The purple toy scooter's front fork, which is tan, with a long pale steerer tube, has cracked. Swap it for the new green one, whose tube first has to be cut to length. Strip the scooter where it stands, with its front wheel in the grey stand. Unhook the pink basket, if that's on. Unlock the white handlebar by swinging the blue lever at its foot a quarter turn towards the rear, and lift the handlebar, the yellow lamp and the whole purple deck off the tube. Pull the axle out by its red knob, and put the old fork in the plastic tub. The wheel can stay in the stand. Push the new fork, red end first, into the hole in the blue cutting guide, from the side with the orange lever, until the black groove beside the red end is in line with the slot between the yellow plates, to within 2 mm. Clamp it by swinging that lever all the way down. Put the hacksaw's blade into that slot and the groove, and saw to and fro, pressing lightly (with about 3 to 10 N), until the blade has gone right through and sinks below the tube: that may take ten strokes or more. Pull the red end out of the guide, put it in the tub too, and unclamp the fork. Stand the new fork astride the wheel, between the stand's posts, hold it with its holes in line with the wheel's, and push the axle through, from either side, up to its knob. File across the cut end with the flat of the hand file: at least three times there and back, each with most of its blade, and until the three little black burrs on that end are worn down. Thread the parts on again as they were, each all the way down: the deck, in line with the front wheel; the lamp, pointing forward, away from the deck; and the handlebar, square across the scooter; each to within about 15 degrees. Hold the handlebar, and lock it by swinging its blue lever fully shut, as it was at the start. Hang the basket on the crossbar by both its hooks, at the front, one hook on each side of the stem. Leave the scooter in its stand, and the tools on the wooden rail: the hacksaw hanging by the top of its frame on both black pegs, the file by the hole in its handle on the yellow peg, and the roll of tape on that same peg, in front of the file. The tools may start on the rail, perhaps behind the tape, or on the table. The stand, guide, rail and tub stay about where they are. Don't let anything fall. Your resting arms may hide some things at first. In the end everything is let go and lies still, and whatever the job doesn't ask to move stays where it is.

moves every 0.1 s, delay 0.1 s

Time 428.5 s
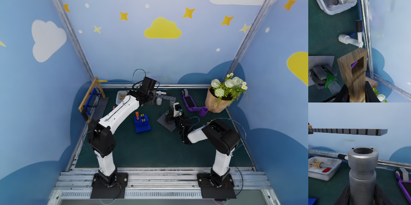C549 R532671390471491595596497529031 L499654398523567570516426565023

L500504500
L500508499
L500510499
L500509499
L501506500
L501505500501501500490
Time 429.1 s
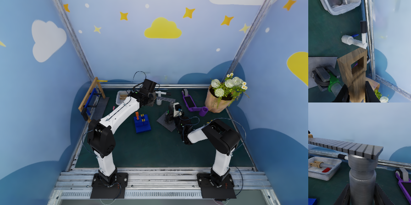C549 R532671390471491595596497529031 L499658398523568570515426566023

L501504500
L501504500
L512504497
L523504494
L533504492
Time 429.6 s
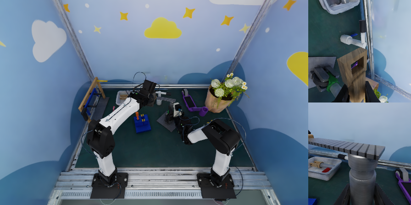C549 R532671390471491595596497529031 L501657397523567571516426565023

L536504494
L534506497498498501490
L531510497497497502490
L531512497496497503490
L531512496496497503490
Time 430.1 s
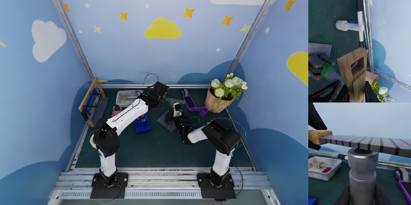C549 R532671390471491595596497529031 L518655393526565571516424563023

L520512499497497503490
L507514500497497503490
L487514505497498503490
L472513510497498503490
L462512512497498503490
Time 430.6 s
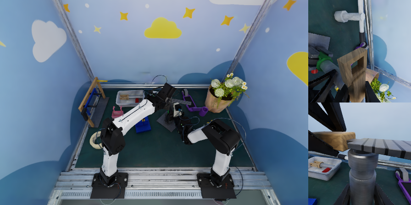C549 R532671390471491595596497529031 L521657392525566571515425564023

L459508511497500503490
L461505508498502503490
L465505506498504502490
L467505506498504502490
L467505507498504502490
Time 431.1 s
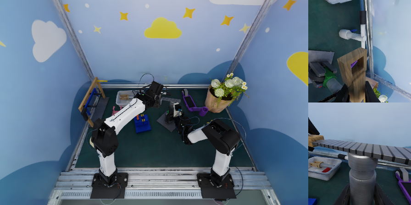C549 R532671390471491595596497529031 L502658397521567572513425565023

L479504504498505501490
L491504501498505501490
L513504496498505501490
L527503493499505501490
L536503492499504501490
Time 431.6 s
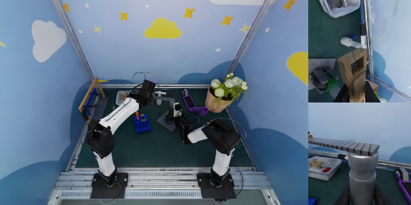C549 R532671390471491595596497529031 L499657397522567571515426565023

L541503493
L538506497498499502490
L534511498497498503490
L532512497496497504490
L532513496496497504490
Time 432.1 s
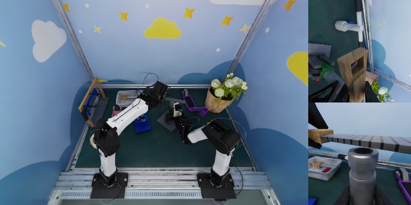C549 R532671390471491595596497529031 L517655394525565572517424563023

L520512499497497504490
L508513501497497504490
L486514505496497504490
L472512511497497504490
L462511513497498503490
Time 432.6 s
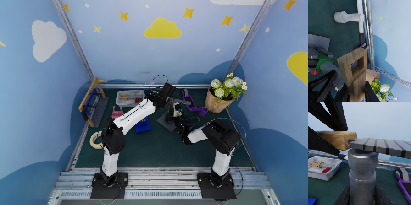C549 R532671390471491595596497529031 L521656393523566571516425564023

L459508511498500503490
L460504507498502503490
L464504506498503502490
L467504506498504502490
L467504507498505501490
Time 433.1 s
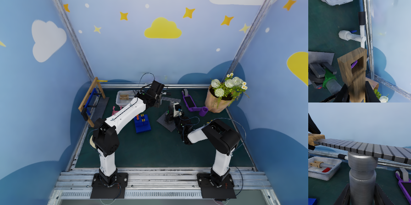C549 R532671390471491595596497529031 L504657397519567572514426565023

L479504505498505501490
L491503502499505501490
L513503495499505501490
L527504491499505501490
L537504488498504501490
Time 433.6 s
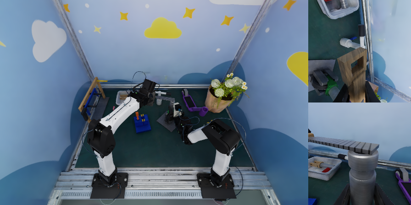C549 R532671390471491595596497529031 L500657398521567572516426565023

L539504490
L536505494
L533510495497498502490
L531514494497497503490
L532514494497497503490
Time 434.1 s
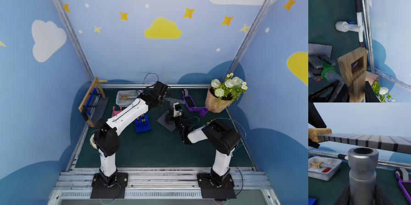C549 R532671390471491595596497529031 L516655393525565572517424563023

L520513497497497503490
L508512501497497503490
L487511506497497503490
L472510511497497503490
L463510513497498503490
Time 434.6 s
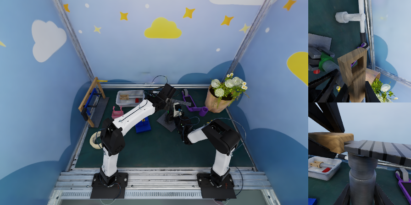C549 R532671390471491595596497529031 L519657392523566572516425564023

L459507511498500503490
L472504505498502502490
L478504503498503502490
L483504503498504501490
L483504503498504501490
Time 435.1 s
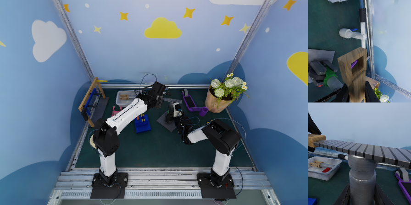C549 R532671390471491595596497529031 L508657395520567572515425565023

L485503502498504502490
L488503502498504501490
L491503500498504501490
L490504500498503501490
L490503501499503501490
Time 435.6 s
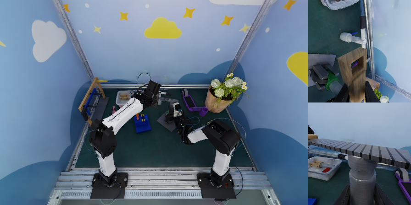C549 R532671390471491595596497529031 L502657397520567571516426565023

L490503501499503501490
L490503501499503501490
L490503502498503501490
L493503501498503501490
L496503500498503501490
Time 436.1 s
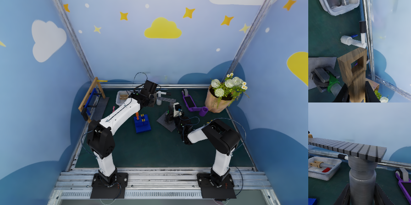C549 R532671390471491595596497529031 L499657398520567572516426565023

L499503499498503501490
L499503498498503501490
L499503498498503501490
L499503498
L499503498
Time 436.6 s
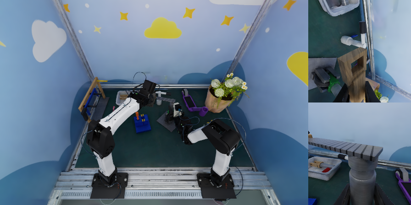C549 R532671390471491595596497529031 L499657398522567571517426565023

L499502498
L499502498
L499502498
L499502499
L499502499
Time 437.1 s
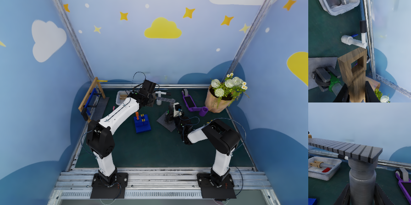C549 R532671390471491595596497529031 L498657397523568570517426565023

L499502499
L499502499
L499502499
L499502500
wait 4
L511502498
L523502496500499501490
L533502496
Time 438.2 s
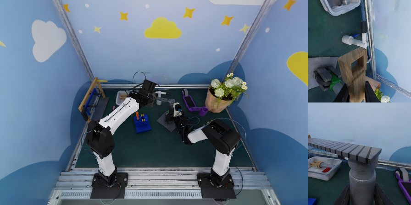C549 R532671390471491595596497529031 L500657396522569569519427566023

L541504498501497500490
L541505501501495499490
L538505502501494499490
L536505502501493499490
L536506501501493499490
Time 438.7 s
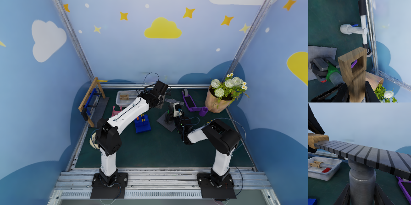C549 R532671390471491595596497528031 L516657393521569569521428566023

L525506502501494499490
L514506504501494498490
L493506508501495498490
L479506512501495498490
L468506514501496499490
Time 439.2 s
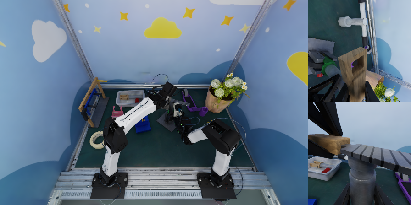C549 R532671390471491595596497528031 L520657393520568570520427565023

L461505513500496499490
L461505512
L465505510
L468504509
L468504509
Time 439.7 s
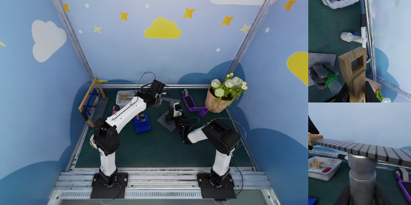C549 R532671390471491595596497529031 L503657397517569570517427567023

L479503507
L491503505
L513503500
L528503496
L537503494
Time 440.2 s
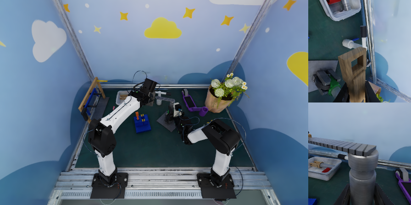C549 R532671390471491595596497529031 L500657397518569570518428567023

L544503494
L543505497501498497490
L539505499501496497490
L537505499501495497490
L538505498501495497490
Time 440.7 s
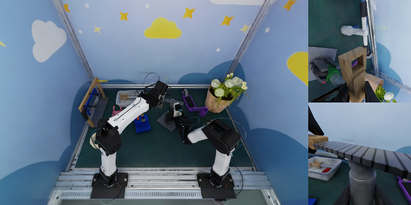C549 R532671390471491595596497529031 L514657393520569569520428566023

L527505500501495497490
L515505503501495497490
L494505508501495497490
L480505512501496497490
L469506514501496498490
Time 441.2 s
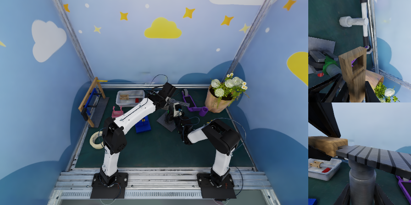C549 R532671390471491595596497529031 L518657393520568570518427566023

L462505513501497498490
L463505512
L468505510
L481504507
L485503507
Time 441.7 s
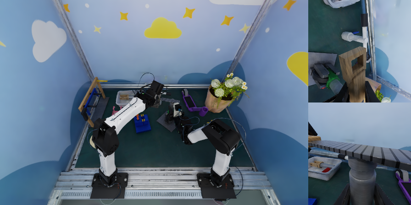C549 R532671390471491595596497529031 L503658396518569570516427567023

L487503506
L485503506
L485502505
L492502504
L499502503
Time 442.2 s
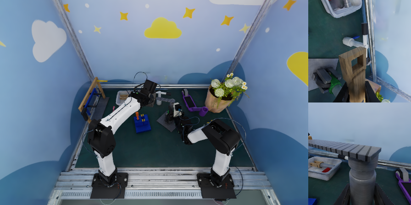C549 R532671390471491595596497529031 L497658398519569570517427567023

L500492502
L498482501501500497490
L498482501501500497490
L500484502502500496490
L504487504503500495490
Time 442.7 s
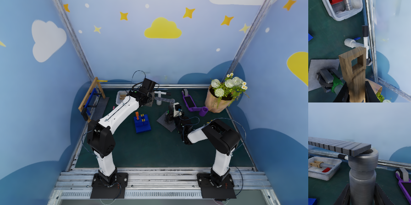C549 R532671390471491595596497529031 L495657397518571568519430569023

L506488504503500495490
L506487506504499495490
L506485507505499494490
L506487507505499494490
L505490506504499495490
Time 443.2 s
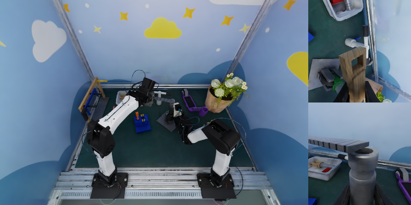C549 R532671390471491595596497529031 L496656397519570569518429568023

L504492504503499496490
L502494503502499498490
L501496501
L500497501
hold
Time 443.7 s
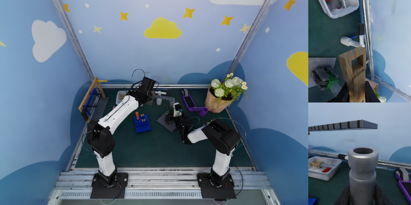C549 R532671390471491595596497529031 L497654398521568570515427566023

hold
hold
R500499500500500501525
R500500500500500500525
R500497500501500501516
